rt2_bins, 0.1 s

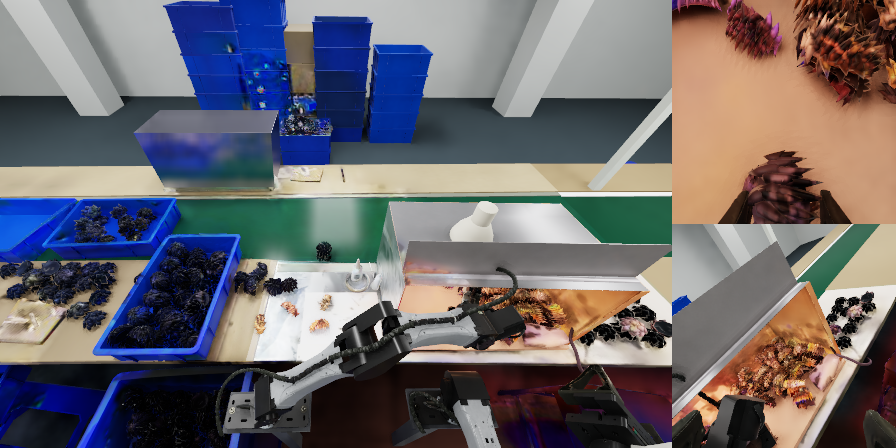R -55 -340 369, 71 -68 -17, -67 -59 -45, 93. L 210 -303 72, 60 -23 -77, -37 -93 0, 42. Camera -129 73 805, 71 -2 -71, -2 -100 1

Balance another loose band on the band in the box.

0 128 128 128 128 128 128 0 128 128 128 128 128 128 215
